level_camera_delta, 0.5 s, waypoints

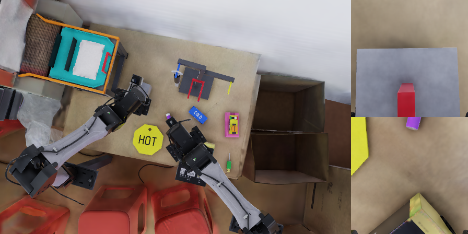R 28 910 -34, -13 98 17, 82 1 58, 87. L -158 949 142, 17 86 48, 94 -1 -33, 91. Camera 1010, 0 100 6, 100 0 0

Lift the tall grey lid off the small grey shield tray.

R500500500500500500499 L500501500499499500496
